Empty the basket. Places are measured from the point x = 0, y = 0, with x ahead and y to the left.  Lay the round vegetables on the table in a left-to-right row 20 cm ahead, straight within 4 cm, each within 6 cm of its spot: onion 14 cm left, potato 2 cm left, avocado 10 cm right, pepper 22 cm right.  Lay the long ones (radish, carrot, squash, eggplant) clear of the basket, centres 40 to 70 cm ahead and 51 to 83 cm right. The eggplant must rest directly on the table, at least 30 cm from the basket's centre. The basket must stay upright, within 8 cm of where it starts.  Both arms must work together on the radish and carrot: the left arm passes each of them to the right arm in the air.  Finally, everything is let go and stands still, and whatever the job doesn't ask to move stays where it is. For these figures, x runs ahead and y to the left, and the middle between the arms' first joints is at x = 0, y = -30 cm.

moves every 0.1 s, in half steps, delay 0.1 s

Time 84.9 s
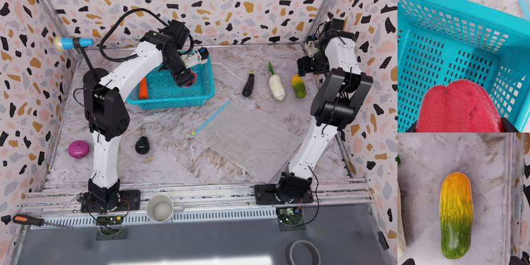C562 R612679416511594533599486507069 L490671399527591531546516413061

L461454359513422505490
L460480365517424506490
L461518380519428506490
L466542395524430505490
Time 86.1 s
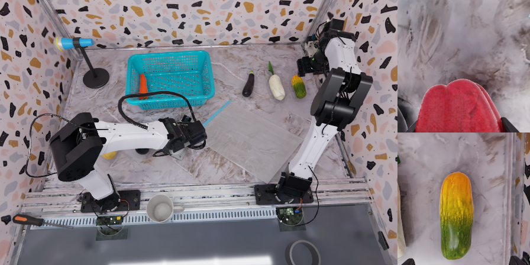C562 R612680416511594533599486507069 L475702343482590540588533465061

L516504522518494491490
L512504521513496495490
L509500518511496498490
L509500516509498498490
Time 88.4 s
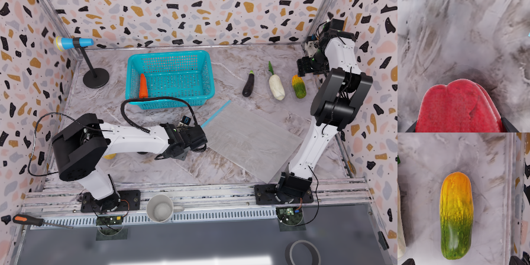C562 R612680416511594533599486507069 L477704346484587547590532470061

L504496499498500500524
L503484496500500500516
L497468493
L496440491502498502500
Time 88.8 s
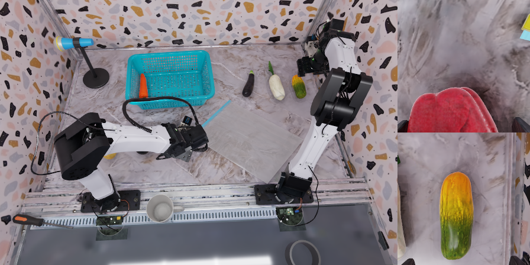C562 R612680416511594533599486507069 L479704346486588546591530470083

L492418488501496504500
L482404507499490506500
L469404524498482510500
L442412555493472515500
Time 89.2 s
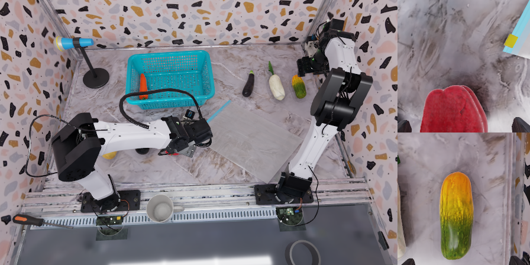C562 R612680416511594533599486507069 L482694347487588547592528473083

L420420582488462518500
L407424606483454511493
L405424613481452504493
L415426607483456494486
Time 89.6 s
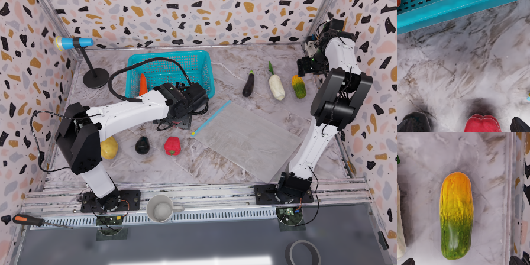C562 R612680416511594533599486507069 L475680365478589540596526495079

L427432599486462487486
L438464585484474497486
L444490576482482507486
L445522568477492522486
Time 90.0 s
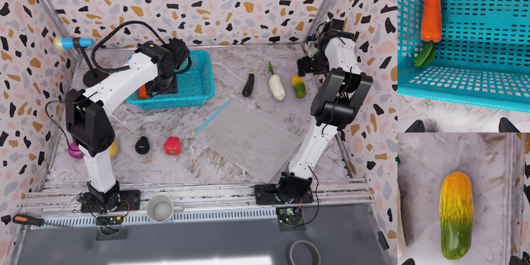C562 R612680416511594533599486507069 L465670387477591534597517518059

L444540562475496532488
L445540548476502536490
L446532536480506537494
L450516516483506533500
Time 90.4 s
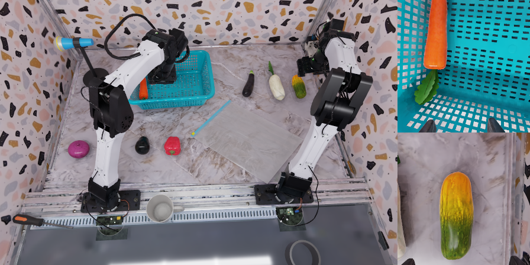C562 R612680416511594533599486507069 L461678401469592524594526521043

L456502507488506528500
L462492496491506523500
L465488491492504517500
L467486489493502515500
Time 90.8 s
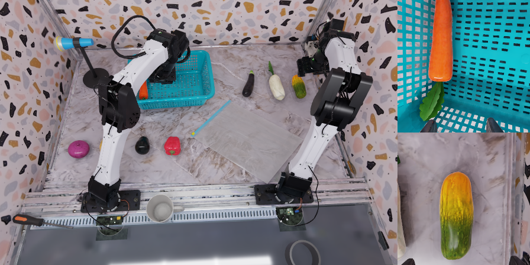C562 R612680416511594533599486507069 L459681404463590522592534517042

L469486490495502513500
L471488490495502513500
L471490490495502513500
L475492491496502511500
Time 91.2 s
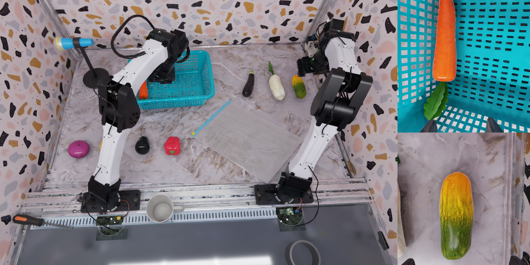C562 R612680416511594533599486507069 L458680403461589521592537516042

L481494492496500507500
L489496494
L497496495
hold
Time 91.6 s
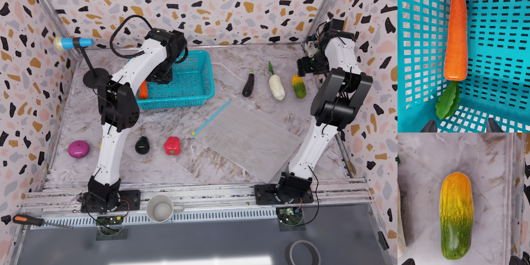C562 R612680416511594533599486507069 L455679403457588520590540516042

hold
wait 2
L499508506498502502500
L496518509493502503500
L484544517489504506500
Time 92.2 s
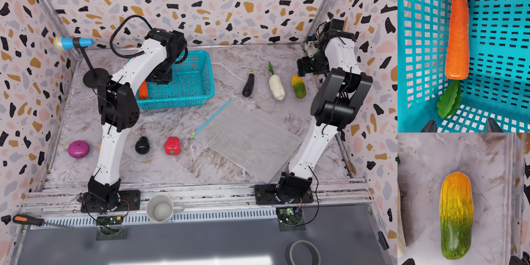C562 R612680416511594533599486507069 L455679402457588519590541515042

L474570527482504507500
L464588527480504508500
L462596527482504507500
L471578523489504502500
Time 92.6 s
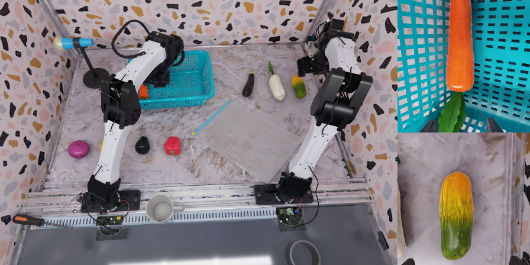C562 R612680416511594533599486507069 L449690405453588511588546510042

L478566516494504501500
L487556516
L489554512496504499500
L489546512
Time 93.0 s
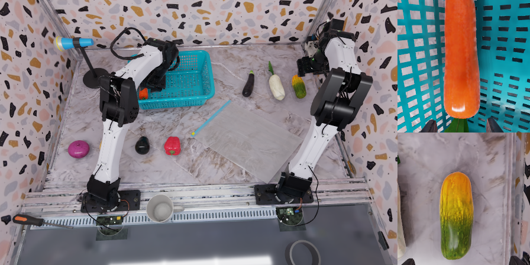C562 R612680416511594533599486507069 L446696406453588508588547507042

L489542512
L490540508
L493538507498500500500
L496528507
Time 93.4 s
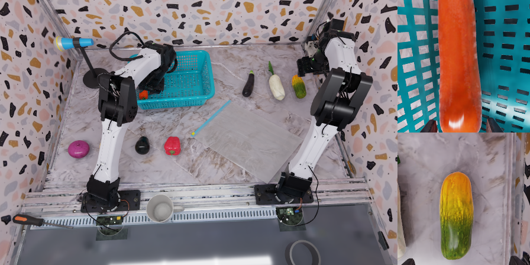C562 R612680416511594533599486507069 L444701406453588508588547506042

L500522508499500496500
L505522505495500487500
L507524504493498476500
L514526503489498463500
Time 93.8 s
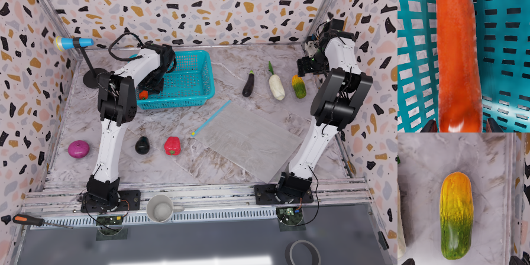C562 R612680416511594533599486507069 L443702407454589508589546505042

L520524504488498457500
L525520505489498453500
L531516506492500449500
L533510509496500460500
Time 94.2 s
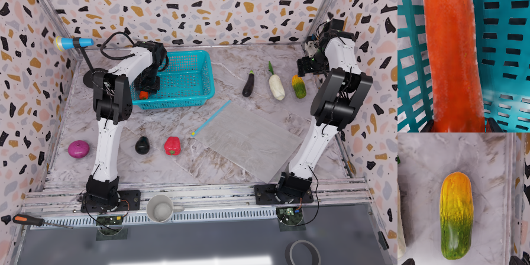C562 R612680416511594533599486507069 L442705406471596500596529506042

L529506510500502471500
L527502510502502482500
L525500509503502486500
L521498508502500488500
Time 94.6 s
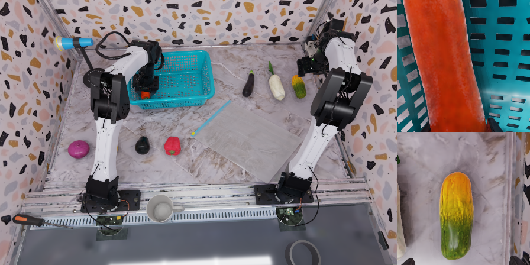C562 R612680416511594533599486507069 L444705406479598498598521505042

L518498510502500490500
L516498509504500493493
L511500508503500495493
L506506501500500498486
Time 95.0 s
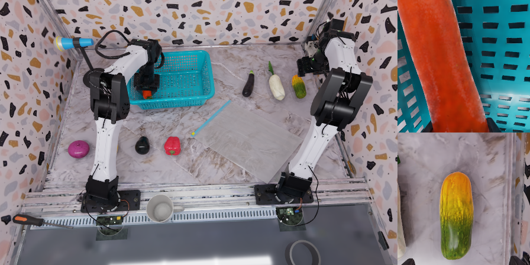C562 R612680416511594533599486507069 L445705408483599500598517506039

L502506498498500500486
L500506498498502502486
L498506498498500502493
L498506498498500502493
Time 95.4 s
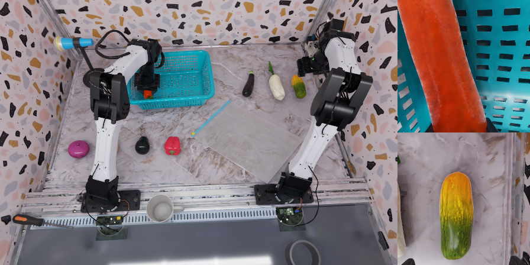C562 R612680416511594533599486507069 L446705408484599500599516506035

L498506498498500502493
L498506498
L498506498
L498504498
L498504498
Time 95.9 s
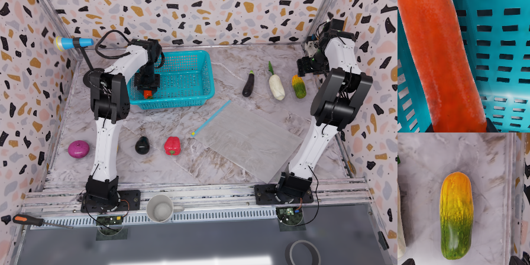C562 R612680416511594533599486507069 L446705408484599500599516506035

L498504498
L498504500
L498504498
L498504498
L498504500
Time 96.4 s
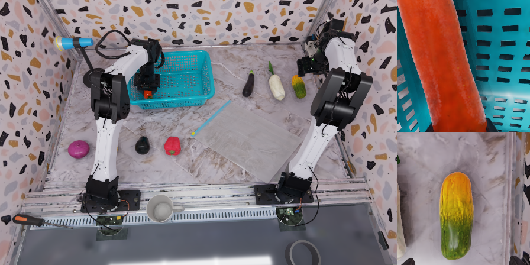C562 R612680416511594533599486507069 L446705408484599500599516505035

L498494500
L498482500
L500454500
L502426498502500498490
R487496502505502505500 L519398496506492491490
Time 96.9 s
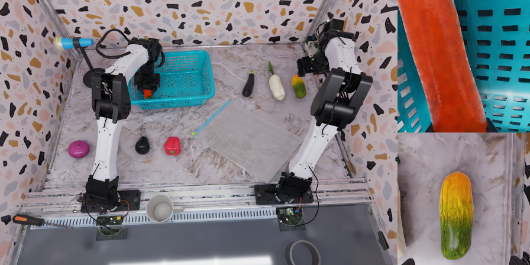C562 R612680416511594533599486507069 L446703408484599499598516505035

R473492503508504510500 L535386489506486483490
R438478506519510526500 L573390480508472463490
R406456511531514539500 L608406471504464448490
R363426519543518558500 L644418464504462431490
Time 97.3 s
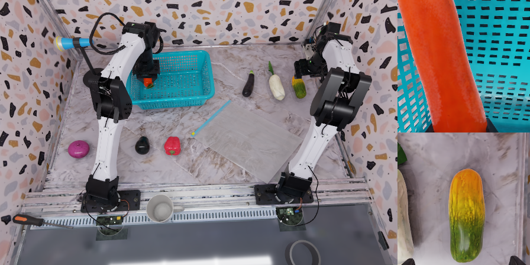C562 R607683415506594533600492505069 L451688410492600505599508513035

R337400528553520572500 L669398473512464419490
R321392535552518584500 L686380489525476405490
R315392536548514594500 L695364505540486396490
R314396533539504598500 L694366527551504392490
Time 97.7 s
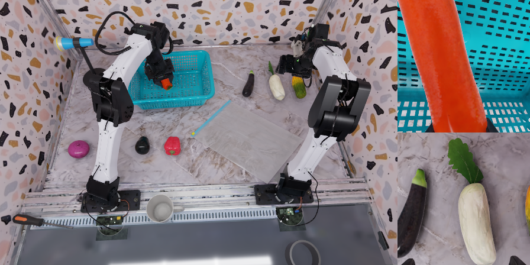C562 R584675415480585549597524498069 L472684404522597504593478528035

R314394530533498601500 L694370550559518390490
R313386525527486599500 L687372563567534391490
R314378519525478599500 L679368561573544394490
R332378513521474588500 L654362548574546409490
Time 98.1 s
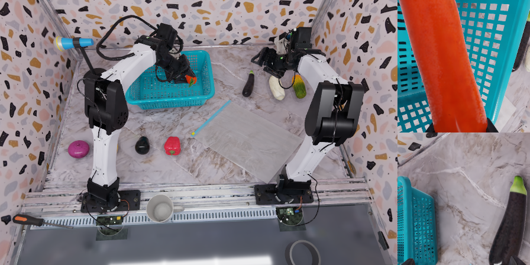C562 R556668418447563556577564501069 L497678408562577518575436516035

R352384507517470577500 L631360537574544419490
R393402507515474558500 L598384522559536439490
R423426505512478543500 L569414512546528454490
R456454505509486526500 L542436503531520470490
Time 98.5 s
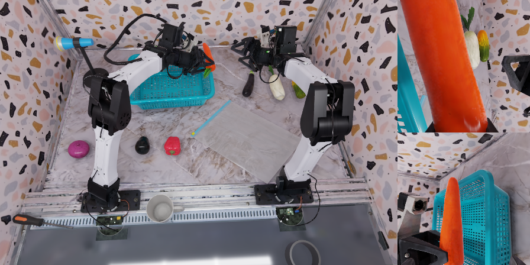C562 R534657419423537551549586512069 L514667414585548523551415486035

R477466503509490516500 L527444497523514478490
R489470504510494510500 L520446494520512482490
R493474503509496506500 L516450493517510485490
R493480503509496506500 L516454491515510487490
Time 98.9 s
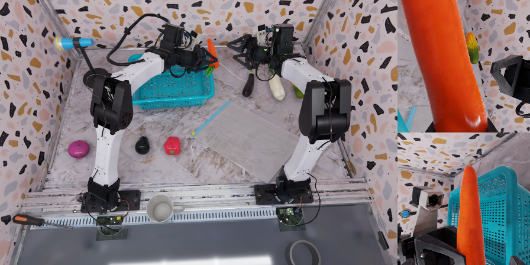C562 R531654420418531549542590513069 L517665415588541523546413480035

R495482503507496504500 L514456491513510486490
R497484504507498504500 L512458490513508488490
R498490502 L509464494510506490490
R500492502 L505470497509504494490
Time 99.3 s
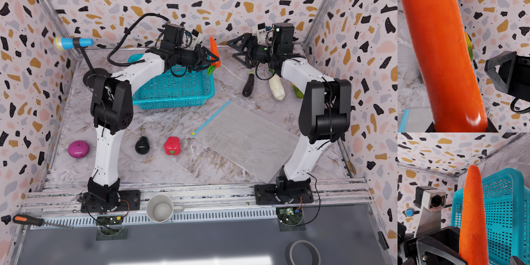C562 R530652420417528548540590516069 L518663415590538521542412476035

L500472498507502495490
L498476500
L498480500
L496482499
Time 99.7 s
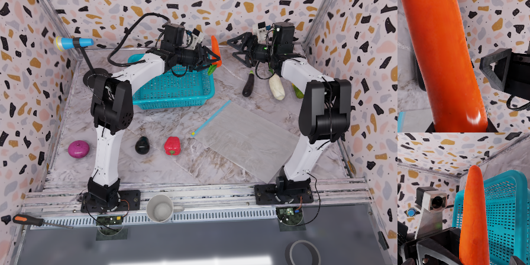C562 R530651420417527548540590517069 L519662414591535520540412474035

L496482499
L496484499
L498488500
L498496502
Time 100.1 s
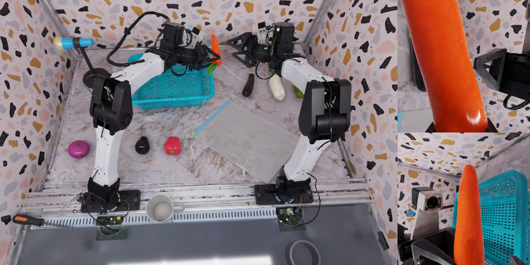C562 R530651420417527548540590517069 L519660414592534520539412473035

hold
L499504504
L500504502
L500504502
L500504502
L500504502
L500504502
L500504502
L500504502
R488506508
R476510516498500502500
R455516532496502501500
R436518544497502504500
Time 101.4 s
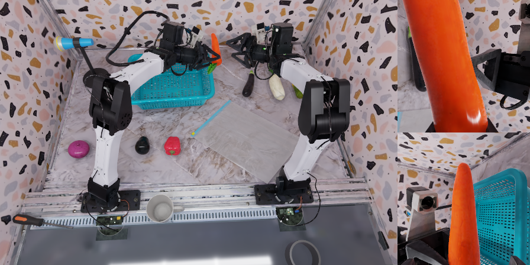C562 R529653420417528547539591515069 L519660414592534520539412473035

R435506548
R448496545505506503500
R467486540508508502500
R476480536510508502500
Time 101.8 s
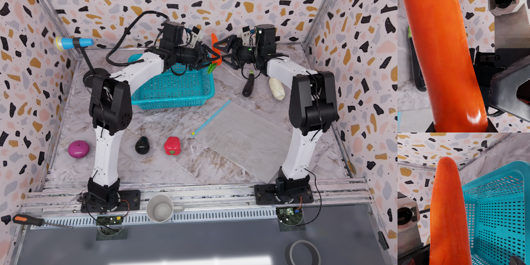C562 R518659425416530545539591511069 L519659414592534520539412473035

R486478530510506502493
R493480523510504502493
R494482517508504502486
R495482515508504502486
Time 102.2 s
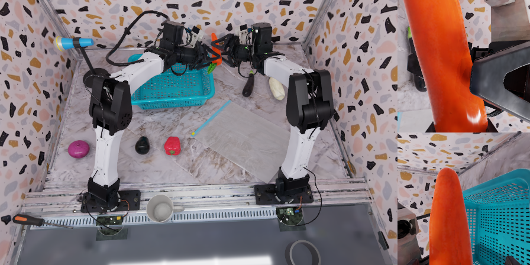C562 R516659427417530546539591511060 L519659414592534520539412472035

R495482515508504502486
R495482515508502502486
R495484513508502502486
R496488509506502499486
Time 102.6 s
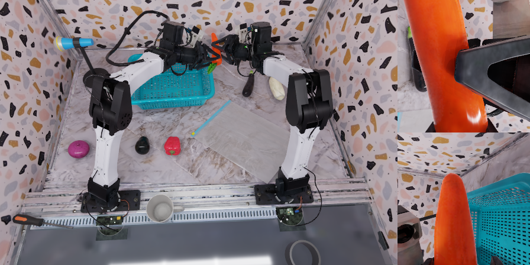C562 R516658428417528548539591513038 L519659414592534520539412472035

R497496505502500498486
R497498504502500500486
R498500502500500500486 L500504498
R498502502500500500486 L500506498
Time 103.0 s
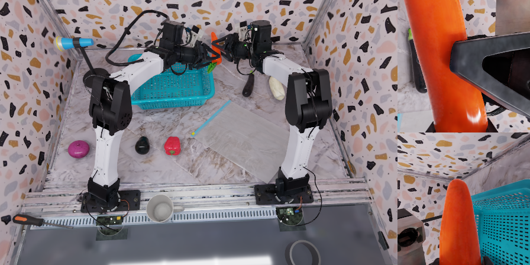C562 R515657429417528549538591514028 L519659414592534521539412472035

R498502502500500500493 L500506498498500502532
R498502502500500500493 L498506498498500500532
R507498493500500500493 L489502496498500500521
R521492488 L481498494
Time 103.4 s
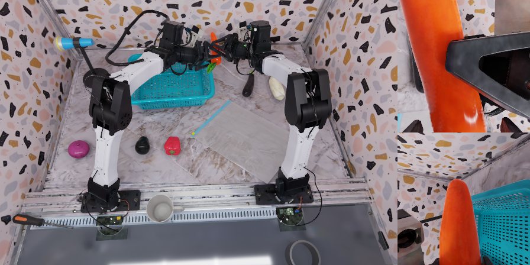C562 R515657429417528549539591514028 L518659414591534521539412472065

R548492485501502494490 L456490485500500502500
R568492479502504490490 L431480478
R605514497502516472490 L393468462502496509500
R626532511501524457490 L372454447505492515500
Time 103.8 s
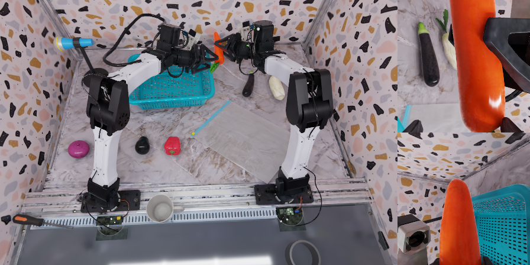C562 R520658431419529551541590514028 L513662413590538521542413475065

R645558531501528435490 L359462422509488526500
R656572546498530420490 L356482405509486535500
R666582556499524406490 L352512396509482547500
R672612557491522396490 L350532396507480555500
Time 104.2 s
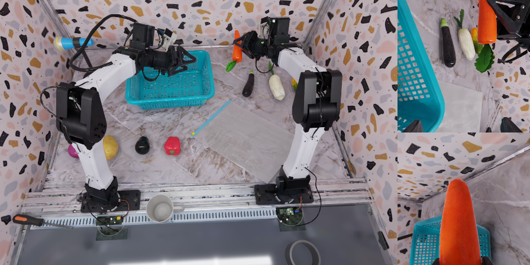C562 R541661439439546564566574510028 L492656403584547529554419475065

R676636546478516387490 L345540399510478563500
R678640538471510384490 L341542400510476569500
R681624533469502383490 L336538401513476576500
R684610529468496385490 L332538403512476582500
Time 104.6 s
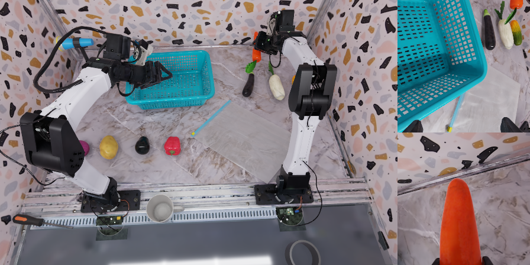C562 R564676452476570568595532501028 L469658387564565541576439477065

R666600517467492399490 L332542401508478583500
R648594506467492412490 L332546401504480582500
R606590489468492436490 L349548408497482575500
R573584482472494456490 L368544418493484566500
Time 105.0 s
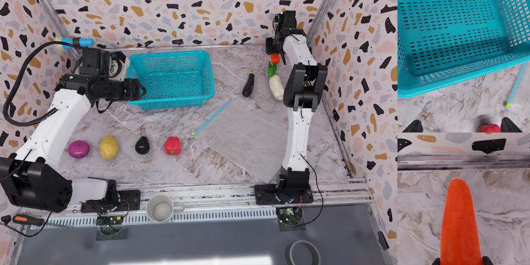C562 R587690461511578562599485502028 L446659373532578554595473482065

R545570479479496473490 L403538437492488551500
R528558481485496485490 L426534452490492539500
R520546484489498492490 L453528468491494525500
R518548483491500496490 L468524479491496514500
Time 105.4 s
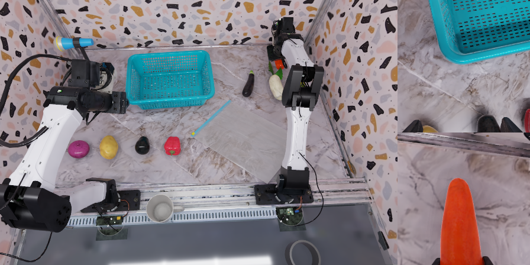C562 R592698460520580557596472506028 L433662365511583555599496487065

R514546480490502498490 L479520483492496509500
R514540480490502498490 L485518485493496507500
R514536480490502498490 L489518485493496505500
R514532480490502498490 L488516487495496503500
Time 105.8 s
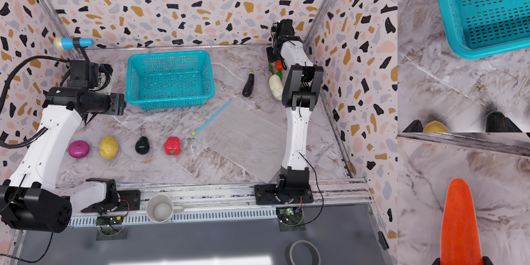C562 R593700461521579558595470506028 L431663364507584553599500487065

R513532478490502500490 L492514488495496503500
R513534478488502500490 L493508493
R510526480490502500490 L496502497
R509512487494500501490
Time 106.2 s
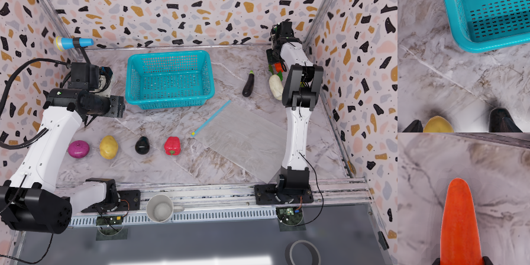C562 R593702460521580556595470507028 L430664363505585552599501488065

R504510489494500501490
R500506492
R497502493
R497502495
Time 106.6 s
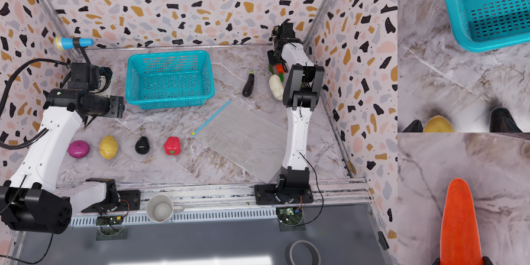C562 R595704458522581554595470507028 L430664363505585552599501488065

R496500497
hold
hold
hold
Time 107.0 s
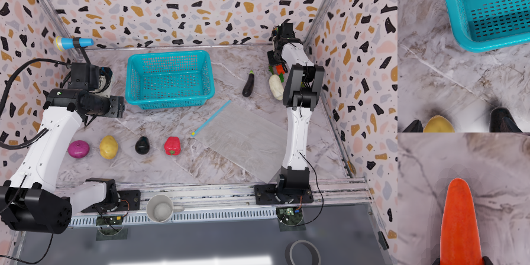C562 R595704458522582553595470507028 L430664363505585552599501488065

hold
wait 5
R500496502500500500523
R500496502500500500523
R496486497502500500516
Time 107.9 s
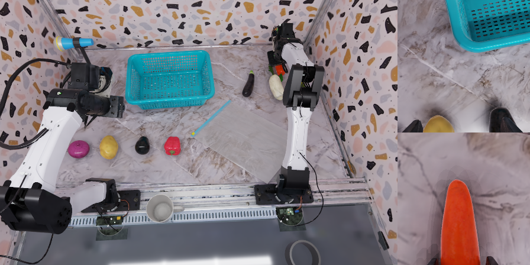C562 R595704458522582553595470507049 L430664363505585552599501489065

R497474495
R493446482
R490416471
R485390446503504505500
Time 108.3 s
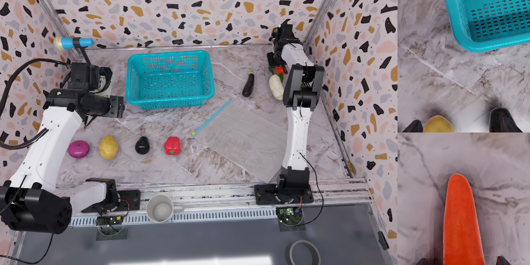C562 R594705456521584551595471508050 L430664363505585552599501489065

R482370429504506509500
R474374397502510519500
R469392373501514525500
R464408356504516529500
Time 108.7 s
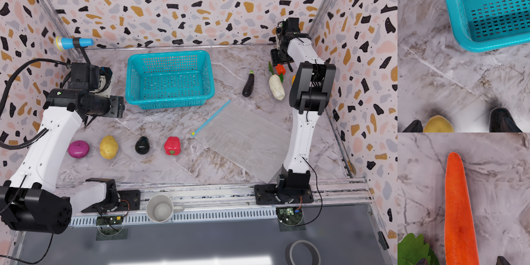C562 R593690443520585549596474506050 L430664363505585552599501489065

R464412356508516532500
R465416372514516529500
R469418392519516528500
R473434413520514524500
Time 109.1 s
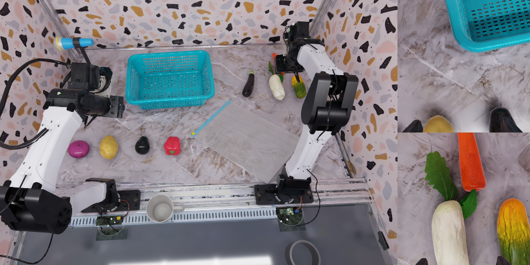C562 R588678419512587548599486499050 L430664363505585552599501489065

R477446430518512522500
R481462455517508518500
R485470472515506515500
R489478492512504511500
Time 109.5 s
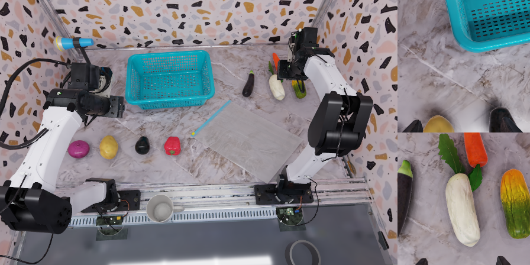C562 R585671406508585553600494494050 L430664363505585552599501489065

R494482501511502508500
R496482507509502506500
R497484505509502504500
R499484506509502504500
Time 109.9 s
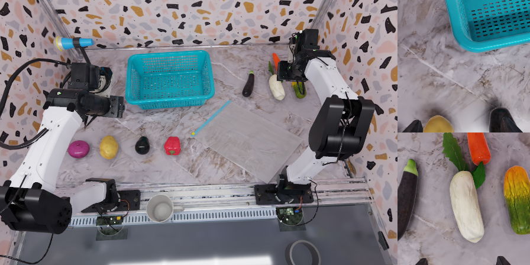C562 R584671405506584553600497494050 L430664363505585552599501489065

R499484506509502504500
R499484506507502504500
R501486504505502503500
R502492502
